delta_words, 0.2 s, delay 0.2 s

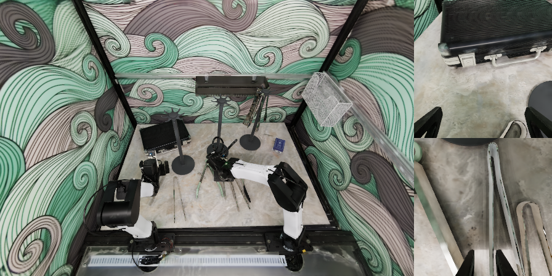R 86 852 441, 0 93 37, 100 0 0, 24. L -284 823 506, -16 51 85, 98 1 18, 94. Camera 887, 0 76 65, 100 0 0

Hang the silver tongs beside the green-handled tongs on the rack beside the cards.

R right 5 down 12 near 1 tipnear 1 tipright 1 open 1 L right 0
